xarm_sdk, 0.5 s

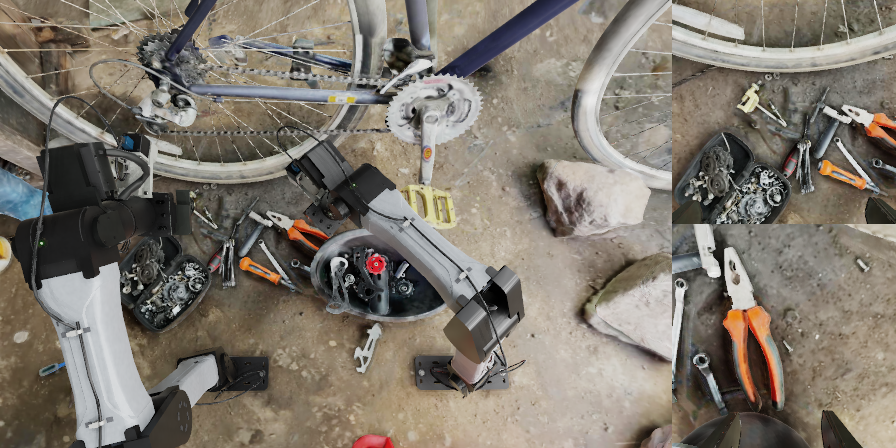R 323 35 153, 21 24 -95, 76 -65 0, 48. L 279 303 306, 49 -1 -87, -2 -100 0, 92. Camera 50 19 910, 31 -1 -95, -1 -100 1
right.set_servo_cartesian([322.9, 35.1, 152.7, 179.8, -18.4, 49.5])
right.set_gripper_position(440)
left.set_servo_cartesian([279.1, 303.1, 306.3, -179.8, -29.5, -1.4])
left.set_gripper_position(850)

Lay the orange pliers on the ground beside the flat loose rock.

right.set_servo_cartesian([325.5, 92.4, 117.8, 180.1, -19.2, 57.5])
right.set_gripper_position(438)
